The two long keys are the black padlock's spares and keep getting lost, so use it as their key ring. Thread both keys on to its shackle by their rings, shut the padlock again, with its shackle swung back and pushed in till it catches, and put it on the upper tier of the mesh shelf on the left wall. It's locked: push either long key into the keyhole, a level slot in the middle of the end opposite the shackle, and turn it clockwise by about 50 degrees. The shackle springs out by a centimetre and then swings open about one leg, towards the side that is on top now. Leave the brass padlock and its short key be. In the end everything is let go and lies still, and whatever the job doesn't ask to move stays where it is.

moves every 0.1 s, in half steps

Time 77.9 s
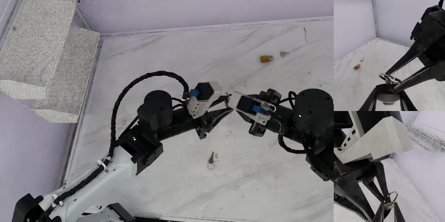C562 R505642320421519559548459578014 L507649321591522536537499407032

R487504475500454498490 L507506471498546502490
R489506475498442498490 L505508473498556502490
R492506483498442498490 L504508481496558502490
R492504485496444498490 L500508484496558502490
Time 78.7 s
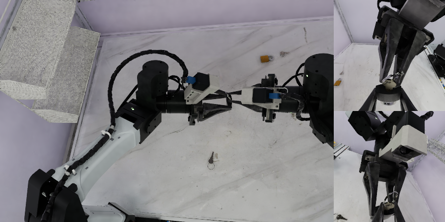C562 R505642320405518524515457589014 L507648322598521500500502400032

R498500496494480501490 L497508494490520501490
R497500490494486501490 L496514486486514504490
R497494492496490500490 L497516490484510504490
R497488494500490502490 L497520492485508506490
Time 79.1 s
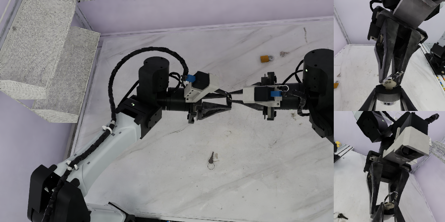C562 R505642320403518519510457590014 L507648322598521495495502400032

R495484494502490502490 L497524494483506506490
R495480494504490504490 L495528494481506508490
R495474494504490504490 L495532494479506508490
R495472494505490506490 L495534494477506509490
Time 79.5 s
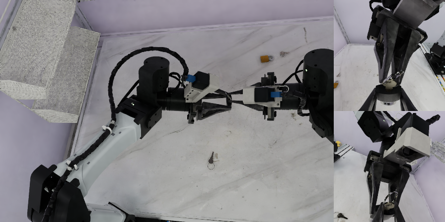C562 R505642320403517519509456589014 L507648322597522495494502400032

R495468494507490505490 L496538496477504509490
R497470494507492505490 L496536496477504509490
R495470494507492505490 L496534496479504508490
R495470494504492504490 L496534496479504508490
R495472494504492504490 L496532496479504508490
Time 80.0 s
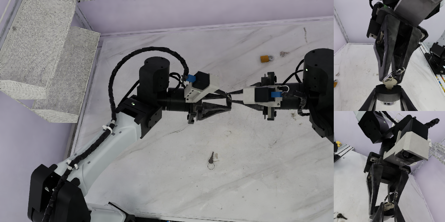C562 R505642320403517519509456589014 L507649322597522495494501400032

R497472494504492504490 L496532496479504508490
R497474494504492504490 L496532496479504508490
R497480494502492504490 L497526494483504506490
R497490494500494502490 L499514492488506503490
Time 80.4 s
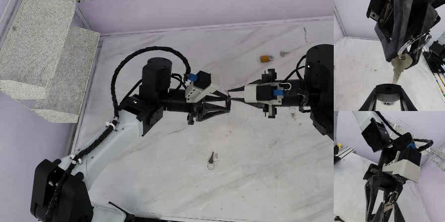C562 R505638320403515517508453588014 L506653323597525494495494400032

L501500490494506501490
R500504502 L501494492
R500506504 L499496494
R500506504
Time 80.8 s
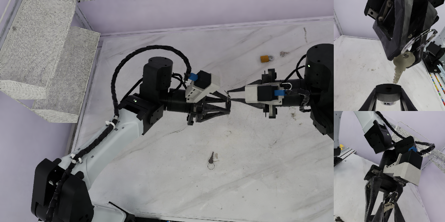C562 R505637319402514515506453588014 L506653322596525491493491401032

R500506504
R500506504
R500506504
R500504504
R500504504
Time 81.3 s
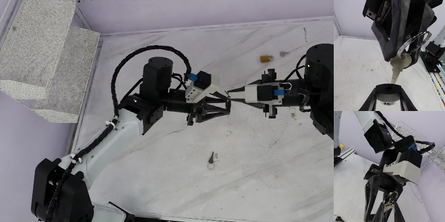C562 R505638319402515515506454588014 L506653321596525490492491401032

hold
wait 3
R510490497498500504490 L500498504500496498490
R522482496499500506490 L503496510
R533478504488504517490 L502492520498488498490
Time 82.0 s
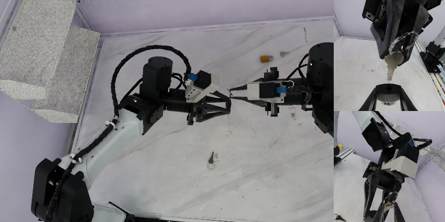C562 R507638321402514517509455589014 L507653322596525491493491401032

R539476510481510526490 L501488528494480499490
R536512514464514534490 L499484540492472497490
R532544518452518538490 L495482547490464497490
R523566524446522538490 L493482547490464497490
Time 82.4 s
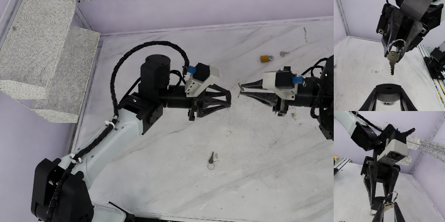C562 R512643324403505524522476595014 L507651326597523498502487401032

R516576534442526537490 L493482543490464497490
R506578532443530533490 L492480537494468497490
R497574525447534528490 L491480531496472496490
R485550510458528521490 L491484523498476498490
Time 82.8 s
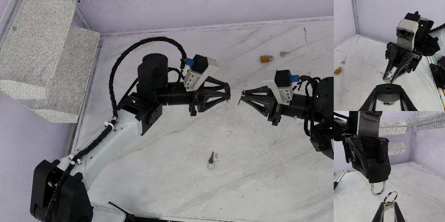C562 R513658329407503536536511593014 L507649330597523508512482402032

R471528495470520516490 L492488519500480498490
R472502485487512512490 L493490513502486498490
R477496478497506506490 L495492509504490498490
R490496481500504504490 L495492507504490498490
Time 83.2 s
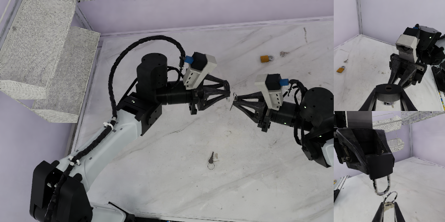C562 R508661328408504540540521589014 L506649332597523511516480403032

R496492484502504504490 L494494505504490500490
R501490488504502504490 L494494505504492500490
R500488486504502504490 L496492504
R498488486506502503490 L500496502
